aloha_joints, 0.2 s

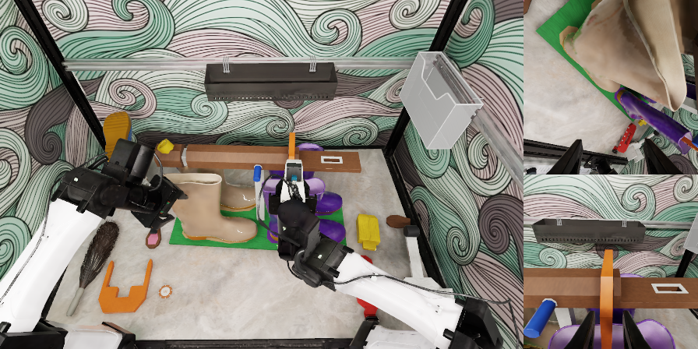R joints 51 69 52 13 55 0, 319 -121 347, 100 -7 -3, -7 -100 3, 27. L joints -24 78 93 -74 10 -73, 275 157 291, 40 -35 -85, 63 -57 53, 57. Camera -127 -56 888, 64 1 -77, 0 -100 -1
[-0.413, 1.363, 1.622, -1.298, 0.170, -1.273, 0.61, 0.896, 1.198, 0.914, 0.228, 0.968, 0.006, 0.28]

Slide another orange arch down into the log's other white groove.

[-0.356, 1.308, 1.513, -1.315, 0.153, -1.306, 0.61, 0.896, 1.198, 0.914, 0.228, 0.969, 0.006, 0.29]
